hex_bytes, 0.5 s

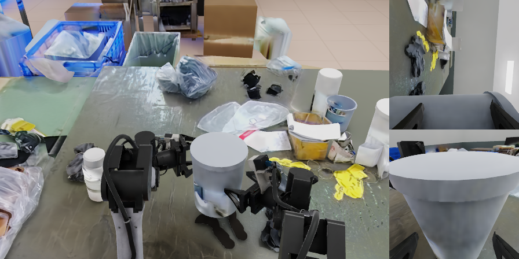R 123 677 669, -70 17 70, 71 3 70, 91. L 20 682 805, 93 3 35, 1 -100 5, 80. Camera 856, 0 59 80, 100 0 0

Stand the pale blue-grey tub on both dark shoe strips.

77674F6BD7DF7F481905E6927A481E81D7EB8011FF
